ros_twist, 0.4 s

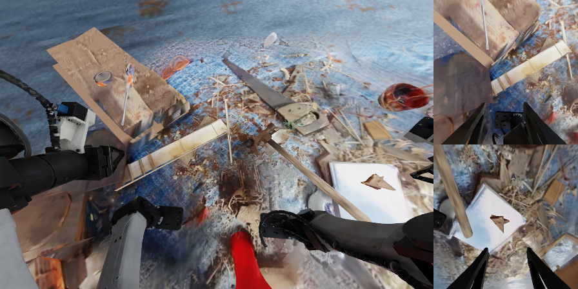R 165 -484 194, 13 -9 -99, 64 -76 15, 60. L 151 286 215, 50 3 -86, 5 -100 -1, 59. Camera 56 1 554, 37 5 -93, 6 -100 -3

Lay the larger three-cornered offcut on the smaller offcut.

right_twist: {linear: {x: 0.001, y: -0.002, z: 0.007}, angular: {x: -0.01, y: -0.01, z: 0.00}}
right_gripper: {position: 0.061}
left_twist: {linear: {x: 0.000, y: 0.000, z: 0.000}, angular: {x: 0.00, y: 0.00, z: 0.00}}
left_gripper: {position: 0.060}
